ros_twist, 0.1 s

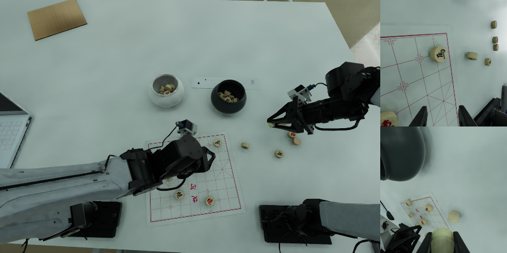R 275 -258 104, 10 62 -78, -36 -71 -61, 25. L 170 -52 62, 30 -65 -69, -3 -73 68, 36. Camera 58 -3 561, 40 1 -92, 2 -100 -1

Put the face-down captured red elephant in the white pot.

right_twist: {linear: {x: 0.000, y: 0.000, z: 0.000}, angular: {x: 0.00, y: 0.00, z: 0.00}}
right_gripper: {position: 0.014}
left_twist: {linear: {x: -0.002, y: 0.004, z: -0.005}, angular: {x: 0.00, y: 0.00, z: 0.00}}
left_gripper: {position: 0.036}
